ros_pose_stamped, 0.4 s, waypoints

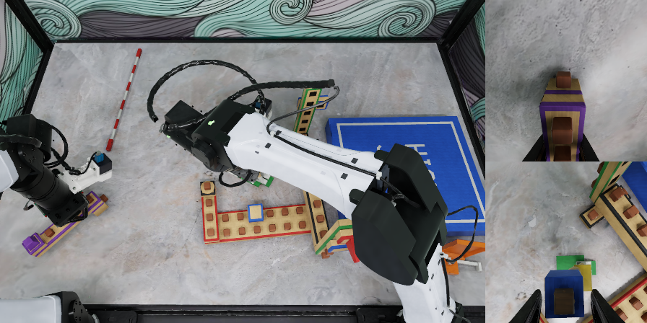R 323 -2 101, 43 -24 -87, -50 -87 -1, 49. L 223 351 47, 1 -2 -100, -68 -73 1, 31. Camera -3 7 717, 45 0 -89, 0 -100 0
right_pose: {position: {x: 0.3226, y: -0.0024, z: 0.1007}, orientation: {x: 0.934, y: -0.249, z: 0.247, w: 0.063}}
right_gripper: {position: 0.0492}
left_pose: {position: {x: 0.2233, y: 0.3505, z: 0.0473}, orientation: {x: 0.930, y: -0.366, z: 0.006, w: 0.006}}
left_gripper: {position: 0.0308}

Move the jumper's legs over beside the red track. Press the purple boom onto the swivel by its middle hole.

right_pose: {position: {x: 0.3051, y: 0.0069, z: 0.1601}, orientation: {x: 0.934, y: -0.249, z: 0.249, w: 0.067}}
right_gripper: {position: 0.0501}
left_pose: {position: {x: 0.2230, y: 0.3503, z: 0.0472}, orientation: {x: 0.930, y: -0.366, z: 0.006, w: 0.006}}
left_gripper: {position: 0.0181}
